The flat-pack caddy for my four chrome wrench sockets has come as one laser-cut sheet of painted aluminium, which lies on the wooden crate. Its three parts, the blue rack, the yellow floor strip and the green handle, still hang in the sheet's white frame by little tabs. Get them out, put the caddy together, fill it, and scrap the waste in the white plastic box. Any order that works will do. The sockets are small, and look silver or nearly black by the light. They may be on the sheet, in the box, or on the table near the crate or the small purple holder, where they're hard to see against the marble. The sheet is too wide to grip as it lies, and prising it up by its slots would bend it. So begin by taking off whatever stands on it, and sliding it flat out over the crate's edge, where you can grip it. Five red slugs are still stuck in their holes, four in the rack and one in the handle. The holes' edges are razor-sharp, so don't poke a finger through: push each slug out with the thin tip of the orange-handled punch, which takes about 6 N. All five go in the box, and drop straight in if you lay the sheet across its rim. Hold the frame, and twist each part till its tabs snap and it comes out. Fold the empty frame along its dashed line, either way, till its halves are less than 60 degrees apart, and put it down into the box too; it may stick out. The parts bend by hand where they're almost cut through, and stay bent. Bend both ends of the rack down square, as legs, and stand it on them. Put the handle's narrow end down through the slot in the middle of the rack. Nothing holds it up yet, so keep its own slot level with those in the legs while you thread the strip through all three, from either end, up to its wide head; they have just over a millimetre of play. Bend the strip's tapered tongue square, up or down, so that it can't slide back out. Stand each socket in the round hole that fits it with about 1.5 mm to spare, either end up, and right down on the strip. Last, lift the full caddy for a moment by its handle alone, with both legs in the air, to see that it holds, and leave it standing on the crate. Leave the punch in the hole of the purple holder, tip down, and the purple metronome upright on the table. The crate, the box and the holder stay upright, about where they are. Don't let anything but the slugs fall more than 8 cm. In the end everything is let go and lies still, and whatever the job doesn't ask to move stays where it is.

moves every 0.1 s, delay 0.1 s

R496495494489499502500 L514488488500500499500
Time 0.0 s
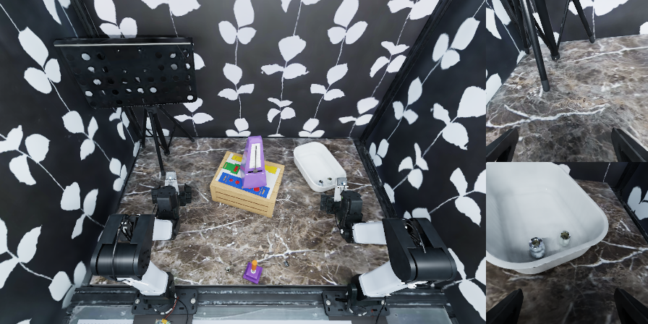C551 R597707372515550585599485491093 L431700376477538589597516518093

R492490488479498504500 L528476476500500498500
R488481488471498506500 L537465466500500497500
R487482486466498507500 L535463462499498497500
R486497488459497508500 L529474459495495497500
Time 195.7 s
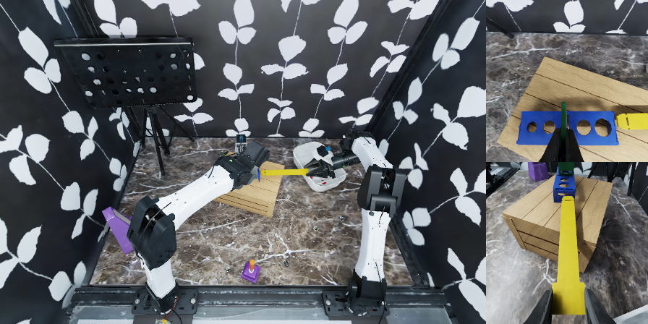C551 R564686385411545495492496600033 L500669378493569572600501508003

R499496492494500500490 L501495499
R499496492494500500490 L501495499
R499496492494500500490 L500495500
R499496492494500500490 L501495501
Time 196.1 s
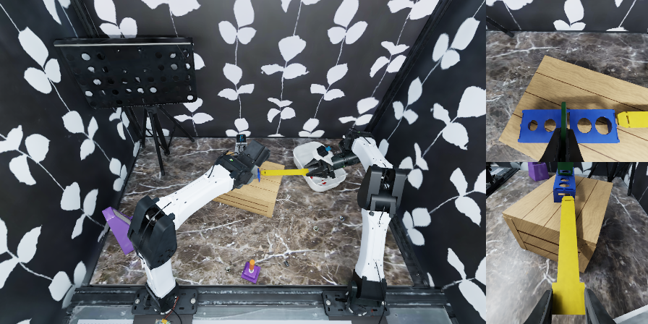C551 R564686385411545495492496600033 L500669377493570571600502508003

R499496492494500501490 L501495501
R499496492494500500490 L501496501
R499496492494500500490 L501496502
R499496492494500501490 L501496501
R499496492494500501490 L501496501
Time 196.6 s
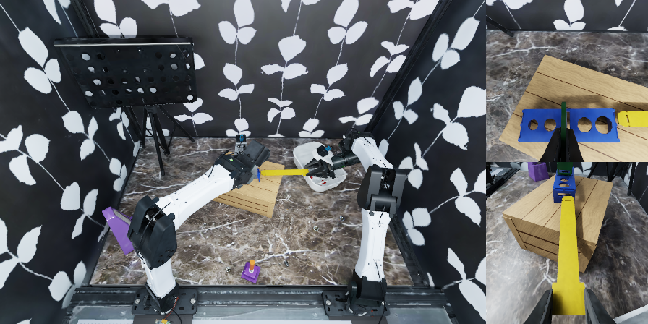C551 R564686385411545495492496600033 L500669377493570571600502508003

R499496492494500501490 L501496501
R499496492494500501490 L501496502
R499496492494500501490 L501496502
R499496492494500501490 L501496501
R499496492494500501490 L501496501
R499496492494500501490 L501496501
R499496492494500501490 L501496502
R499496492494500501490 L501496501
R499496492494500501490 L501497501
R499496492494500501490 L500496500502500498498
R499497491494500501490 L499495500503500497498
R499497491494500501490 L498496499503500497498
R499497491494500501490 L497499498
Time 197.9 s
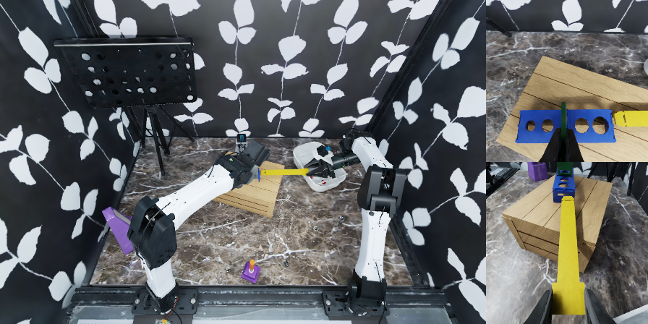C551 R564686386411545495492496600033 L501668377495570571600500507003

R499497491494500501490 L497501499
R499497491494500501490 L498503499
R499497491494500501490 L498504499
R499497491494500501490 L498504499
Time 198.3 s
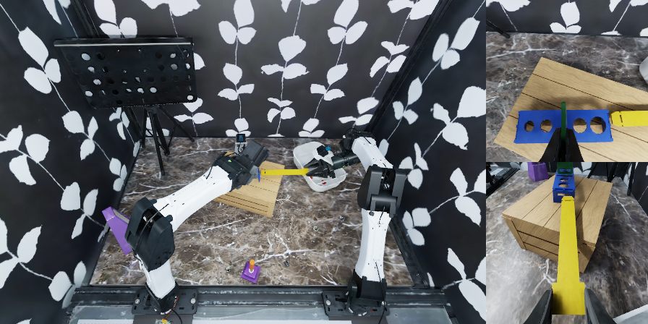C551 R564686386411545495492496600033 L501668377497569572600498507003

R499497491494500501490 L498504499
R499497492494500500490 L499504499
R499496492494500500490 L499505499
R499496492494500500490 L499505499
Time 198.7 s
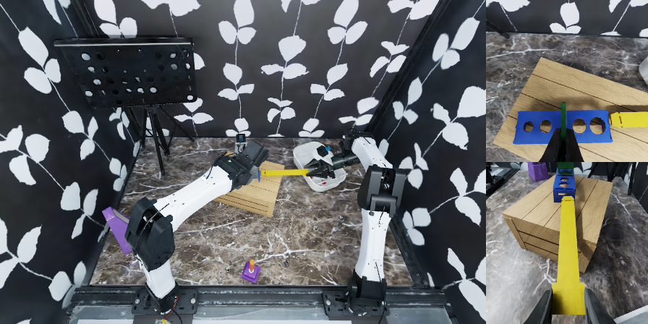C551 R564686385411545495492497600033 L501668378497569573600497507003

R499496492494500500490 L499505500
R499496492494500500490 L499506500
R499496492494500500490 L498506500
R499496492494500500490 L497507500
R499496492495500501490 L496507500
R499496492495500501490 L495508500
R499496492494500501490 L496508499
R499497492494500501490 L496507499
R499498492494500501490 L497506499
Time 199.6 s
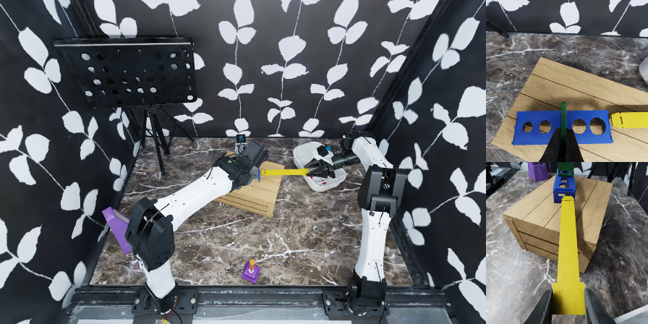C551 R564685385411545495492496600033 L501668378497569573600497507003

R499498492494500501490 L497505499
R499498492494500501490 L497504499
R499498492494500501490 L497504498
R499498492494500501490 L497504498
